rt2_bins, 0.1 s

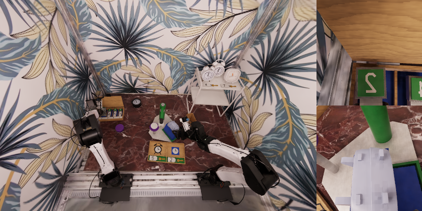R 295 -96 110, 58 61 -54, 53 -78 -32, 79. L 497 517 49, 63 14 -77, 14 -99 -7, 20. Camera -94 68 887, 62 -3 -79, -1 -100 3

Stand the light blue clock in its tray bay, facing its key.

0 129 129 127 128 128 128 30 128 128 126 128 128 128 238
